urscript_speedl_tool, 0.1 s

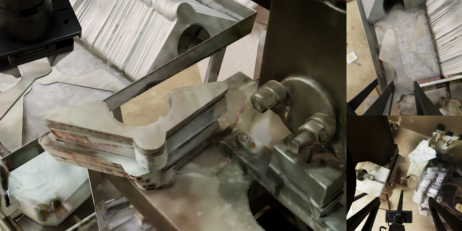R 415 158 118, 22 88 42, 88 1 -48, 93. L -163 370 460, -15 92 35, 89 -2 45, 39. Camera 460, 0 70 71, 100 0 0

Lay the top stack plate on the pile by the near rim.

speedl(in_tool([0.000, 0.000, 0.000, 0.00, 0.00, 0.00]), a=5) # right
rq_move(0) # right
speedl(in_tool([0.069, -0.003, 0.079, 0.27, 0.01, -0.61]), a=5) # left
rq_move(178) # left
